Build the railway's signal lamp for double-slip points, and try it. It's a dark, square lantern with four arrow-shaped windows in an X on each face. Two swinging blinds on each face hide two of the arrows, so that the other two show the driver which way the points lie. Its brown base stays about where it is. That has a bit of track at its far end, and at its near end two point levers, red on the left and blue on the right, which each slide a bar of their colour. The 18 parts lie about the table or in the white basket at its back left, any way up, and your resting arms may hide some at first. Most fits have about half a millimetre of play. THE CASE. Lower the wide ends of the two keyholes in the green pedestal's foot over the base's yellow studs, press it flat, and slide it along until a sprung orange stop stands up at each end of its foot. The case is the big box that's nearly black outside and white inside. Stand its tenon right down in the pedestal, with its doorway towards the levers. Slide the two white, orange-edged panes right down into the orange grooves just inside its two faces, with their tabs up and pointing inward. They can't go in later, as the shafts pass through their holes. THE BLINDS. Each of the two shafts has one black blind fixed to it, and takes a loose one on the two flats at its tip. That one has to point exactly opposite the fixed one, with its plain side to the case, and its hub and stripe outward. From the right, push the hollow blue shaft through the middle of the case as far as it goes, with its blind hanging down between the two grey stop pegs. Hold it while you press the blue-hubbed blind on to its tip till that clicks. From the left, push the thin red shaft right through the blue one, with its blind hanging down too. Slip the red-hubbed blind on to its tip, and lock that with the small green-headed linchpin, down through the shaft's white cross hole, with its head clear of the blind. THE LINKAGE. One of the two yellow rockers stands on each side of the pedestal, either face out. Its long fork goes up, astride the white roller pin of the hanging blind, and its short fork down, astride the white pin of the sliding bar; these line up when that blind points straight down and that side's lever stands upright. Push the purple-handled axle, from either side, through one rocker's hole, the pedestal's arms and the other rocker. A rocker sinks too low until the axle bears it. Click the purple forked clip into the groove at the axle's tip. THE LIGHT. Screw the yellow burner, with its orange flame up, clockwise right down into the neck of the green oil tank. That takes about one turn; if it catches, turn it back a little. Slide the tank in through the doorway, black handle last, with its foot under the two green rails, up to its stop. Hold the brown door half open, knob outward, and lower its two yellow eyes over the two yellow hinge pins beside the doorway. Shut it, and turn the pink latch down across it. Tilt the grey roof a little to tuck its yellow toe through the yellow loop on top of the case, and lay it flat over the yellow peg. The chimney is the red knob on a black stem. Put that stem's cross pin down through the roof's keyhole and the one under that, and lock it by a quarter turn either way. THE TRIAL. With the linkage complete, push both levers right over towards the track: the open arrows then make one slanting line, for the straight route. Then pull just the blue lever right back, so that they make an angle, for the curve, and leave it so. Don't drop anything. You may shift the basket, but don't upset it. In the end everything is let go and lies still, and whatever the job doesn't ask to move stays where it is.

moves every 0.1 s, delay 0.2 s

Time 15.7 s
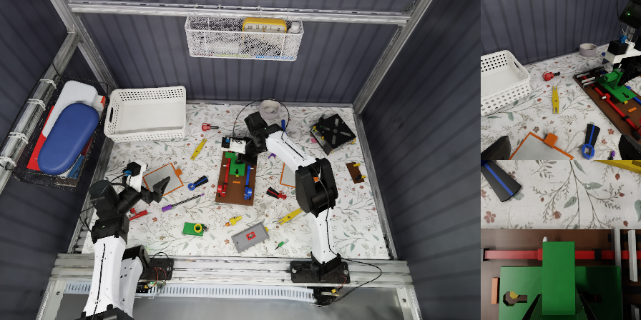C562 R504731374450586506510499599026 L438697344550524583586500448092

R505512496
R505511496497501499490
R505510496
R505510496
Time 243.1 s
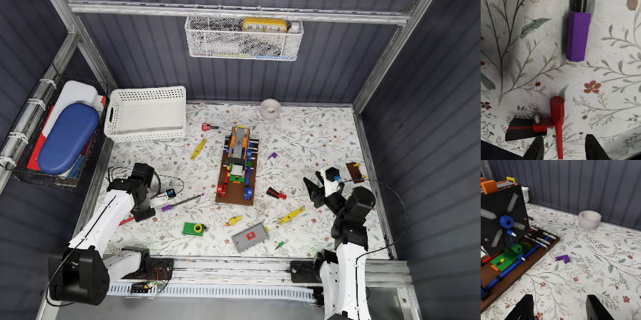C562 R565698341453525585588500548046 L420732320481598508543515411036

L495509504501498501500
L490516506502497501500
L491517506501497501500
L493517508
L496515510
L496516508
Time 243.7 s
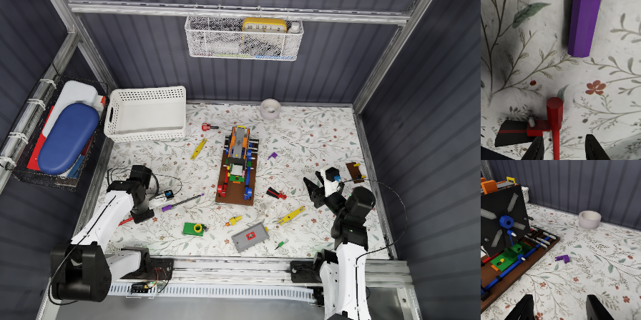C562 R565698341453525585588500548046 L418737320480598506546515412036

L497511507
L498509507
L498509507
L498511505
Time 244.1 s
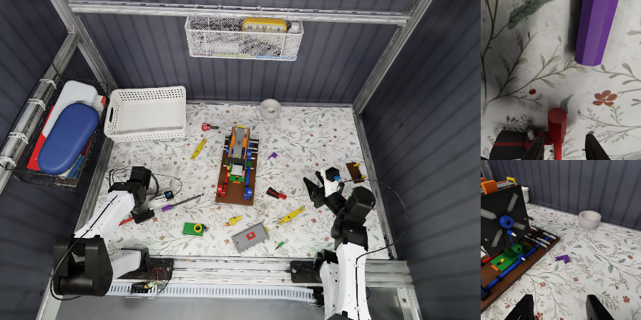C562 R565698341453525585588500548046 L417740321480598507546515412036

L498511504
L498511505
L499509505
L499506504
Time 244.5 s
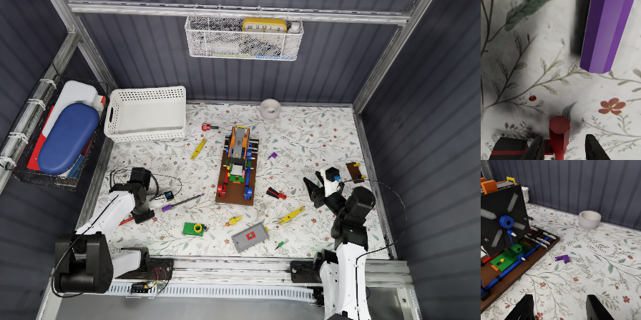C562 R565698341453525585588500548046 L416743321480598507546515412036

L500503504
L500502504
L500502503
L500502502
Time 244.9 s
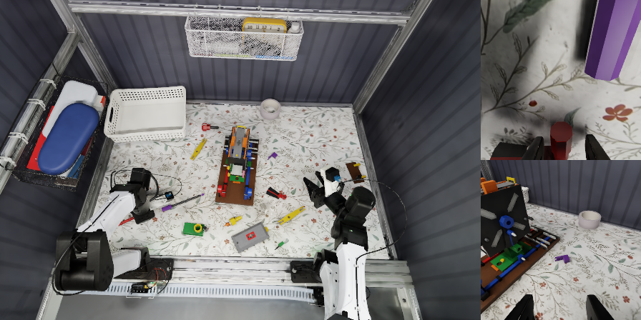C562 R565698341453525585588500548046 L416744322480598507545516412036

L500502502
L500502501
hold
hold
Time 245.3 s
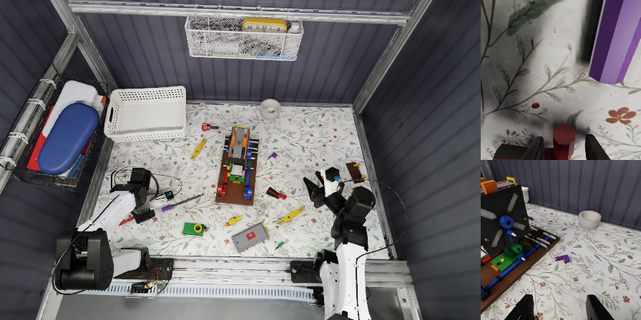C562 R565698341453525585588500548046 L416744322480598508545516412036

hold
hold
L500500499500500500481
L500500500500500500481
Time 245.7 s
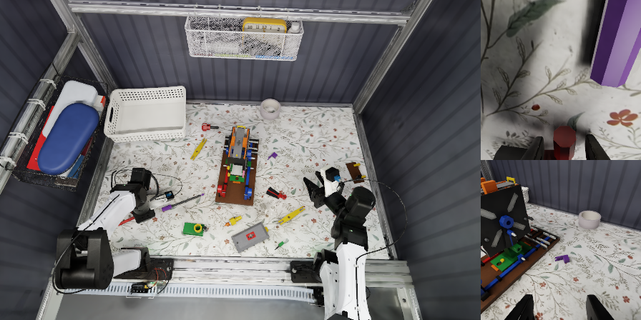C562 R565698341454525585588500548046 L416744322480598508545516412036

L500500500500500500489
hold
hold
hold
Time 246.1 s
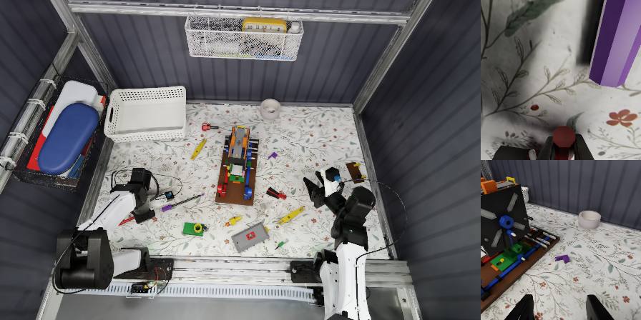C562 R565698341454525585588500548046 L416744322480598508545516412017

L500499500500500500483
L500499500500500500483
L500499500500500500485
L500499500500500500485
L500499500500500500485
